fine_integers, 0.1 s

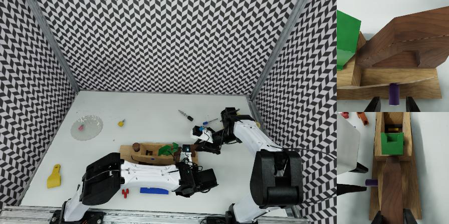R 279 -170 130, 1 71 -71, 100 -1 -1, 22. L 220 -110 76, 74 2 -67, 0 -100 -3, 30. Camera -110 -51 817, 65 2 -76, 4 -100 1
27864,-17006,13025,-17734,-17427,-7294,2180,21953,-11048,7625,-28499,228,-12555,2972

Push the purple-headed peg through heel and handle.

27863,-17006,13025,-17759,-17417,-7319,27,21221,-11114,8287,-28492,262,-12524,2988
